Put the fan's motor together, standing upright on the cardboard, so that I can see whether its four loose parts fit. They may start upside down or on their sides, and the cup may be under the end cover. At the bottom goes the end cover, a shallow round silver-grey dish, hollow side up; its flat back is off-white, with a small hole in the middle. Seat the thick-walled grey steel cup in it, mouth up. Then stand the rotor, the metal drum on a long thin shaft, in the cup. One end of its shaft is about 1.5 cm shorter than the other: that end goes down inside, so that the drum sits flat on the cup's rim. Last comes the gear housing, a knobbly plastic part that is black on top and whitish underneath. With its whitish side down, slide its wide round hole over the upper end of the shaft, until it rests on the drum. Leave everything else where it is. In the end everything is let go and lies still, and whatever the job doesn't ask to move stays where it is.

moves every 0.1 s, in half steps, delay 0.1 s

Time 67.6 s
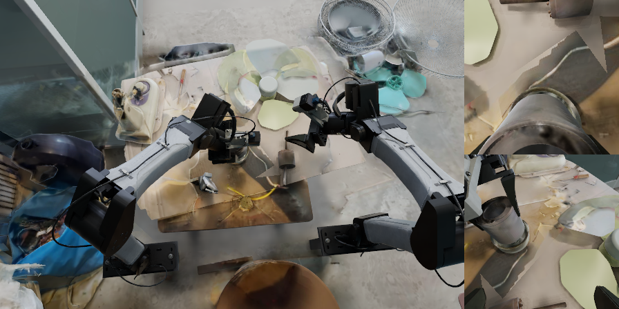C571 R537686335418552524529502596092 L500705325547587516501517401070

L492504492
L492502492
L489504487
L493500494498500501490
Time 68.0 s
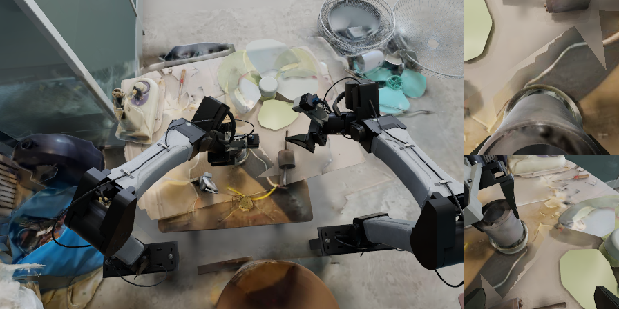C571 R537686335418552524529502596092 L499707324546587515501516401070

L499494504497500503490
L506494510492500508490
L512494519489500512490
L516490525497500505490
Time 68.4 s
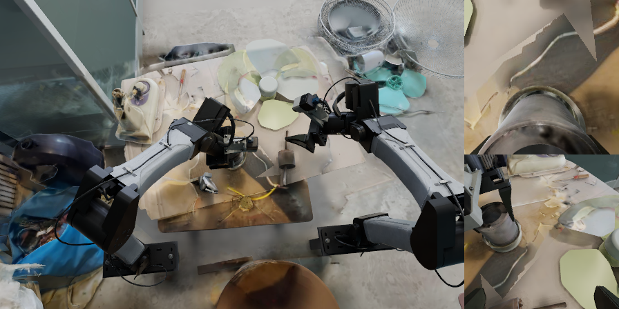C571 R537686335418552524529502596092 L498709322542590509501509400070

L516488527497500505490
L513490524494500509490
L515492524491500510490
L513494522494500509490
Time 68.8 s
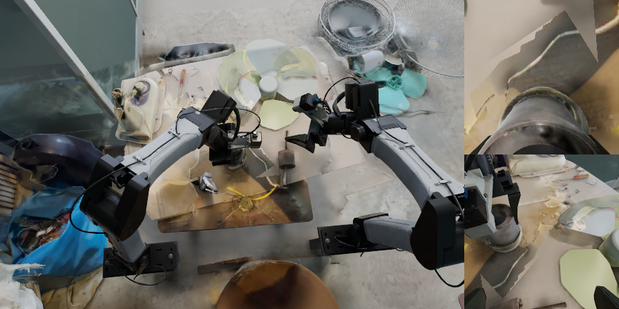C571 R537686335418552524529502596092 L499710323537593502500502400070

L512498519
L510502517
L507506514
L505510512501500502490
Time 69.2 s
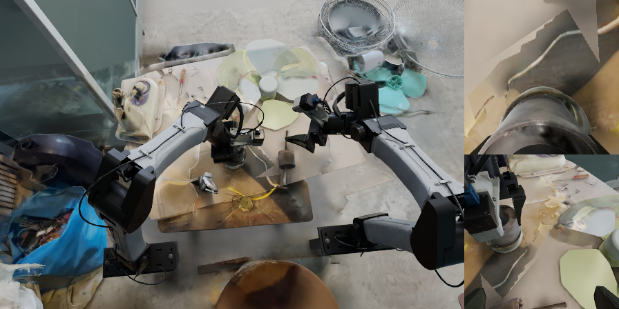C571 R537686335418552524529502596092 L499710324534594499501498400070

L502516509501500504490
L500520508500500506490
L500500500500500500490
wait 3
L500502500500500500522
L500502500500500500522
L500502500500500500519
hold
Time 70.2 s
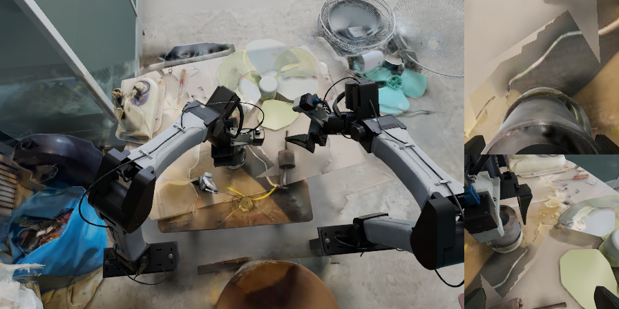C571 R537686335418552524529502596092 L499710324535594499501499400091

hold
hold
R500504494497508497486 L492484500
R500506485491518494486 L485468500
R503512478486532490493 L479440503
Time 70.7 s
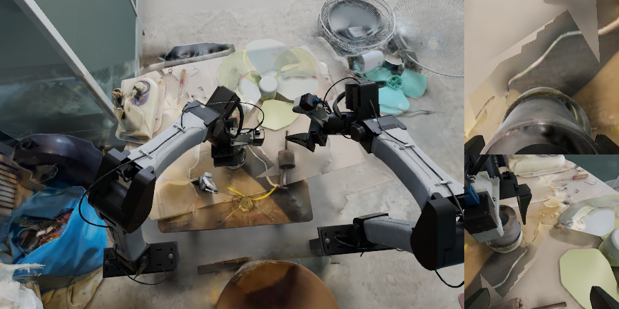C571 R537686334419552525530502595082 L499711324534594498501497400091

R502518474483542487500 L481412512
R506524475479550486500 L484396523506496491500
R510528476477556484500 L486392523505494487500
R513530481477558484500 L497406522496488483500
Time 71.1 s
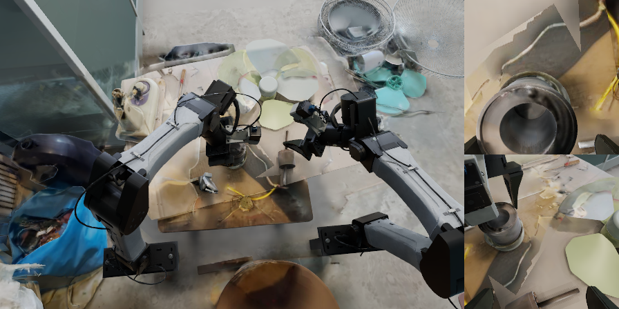C571 R536687329426558534545505589078 L495702322532594493502492400091

R517530482477562484500 L505416520488482481500
R521534481475564483500 L516426518481476479500
R523532481477564484500 L520436517472470479500
R525530484479566484500 L523452516466468479500
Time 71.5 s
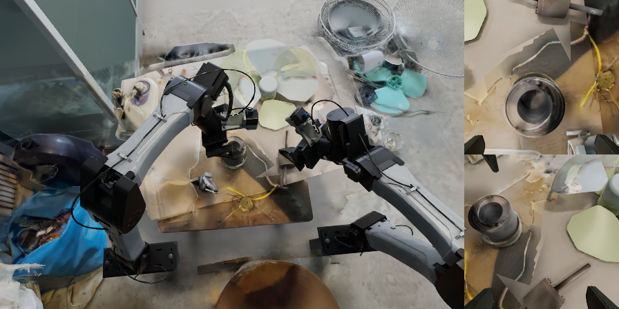C571 R536690323440568543565510575078 L496689324540591490510485402091

R527528484481566485500 L523458516462466478500
R526524486484566483500 L523454516462466478500
R526514488487566484500 L523450514462464478500
R520504493491566487500 L523450514462464478500
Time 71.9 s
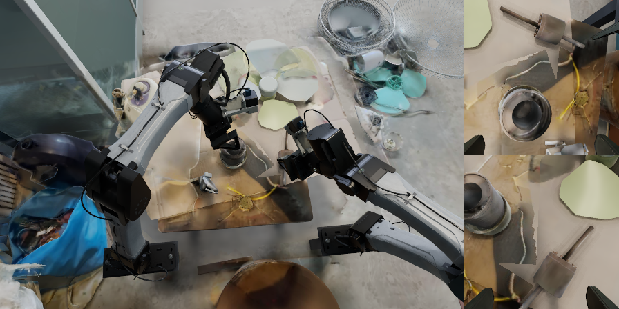C571 R537696316459579545583511555078 L499683326551584482523466409091

R515496498495566488500 L523450514462464478500
R511494499496566491500 L523450516460466478500
R511496499496564491500 L521450516460466478500
R506502508500558494500 L521450516460466478500
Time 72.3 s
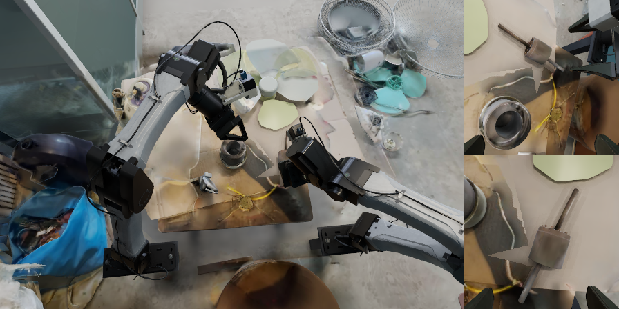C571 R540699310480587545595505531078 L503676327563574477533448422091

R502508515503550495500 L519454513462468480500
R502506517507538498500 L514462510469474484500
R500504516507526498500 L510468509472478487500
R500500518509518498500 L507470512476480488500
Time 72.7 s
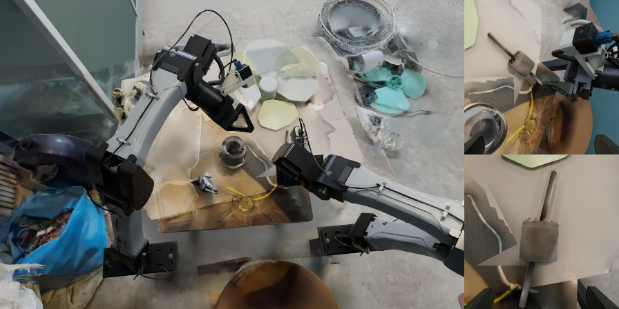C571 R540702310493589544599502510078 L506670328572564474539432437091

R498500518509512498500 L506472516480482489500
R496500517509508498500 L506472516484484490500
R496498517509506498500 L504476516488486491500
R499498514507506496500 L504474516490488491500
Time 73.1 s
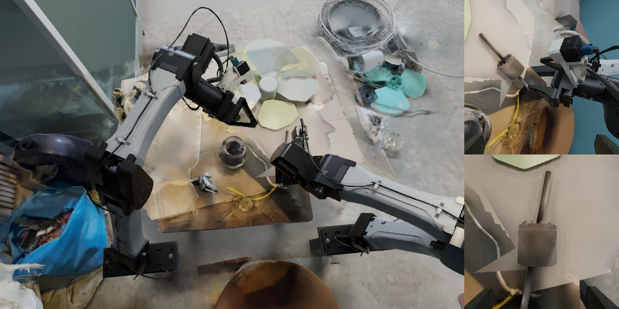C571 R540704311495589545600503505078 L507668328577559474540425448091

R501496513507504496500 L503474513488486491500
R501496513507504496500 L501476513490488491500
R501494513509504496500 L498480510493492494500
R501494513509504496500 L495484505497494495500
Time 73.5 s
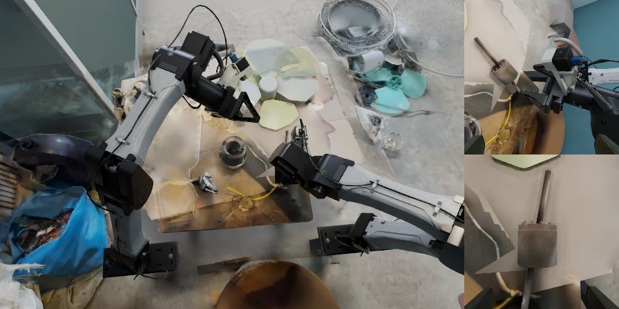C571 R540704311496589544600502505078 L509666329580555475540421455091

R501494513509504496500 L495486505
R501494513507504498500 L493488504
R499494512507504498500 L491490502
R500496510507502498500 L491490502
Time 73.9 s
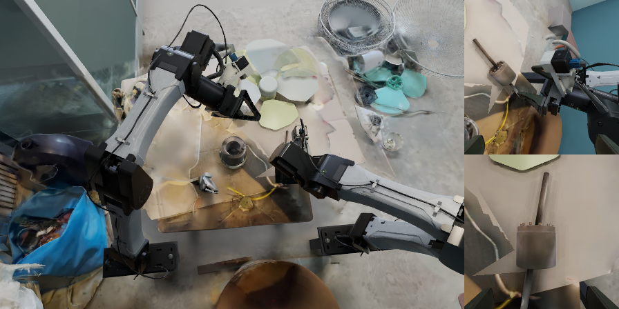C571 R540704311496589545600502504078 L509665330581554475540420456091

R498496510507502498500 L489490501
R498496510505502497500 L489490501
R498496508 L492490500
R498496508 L494490499
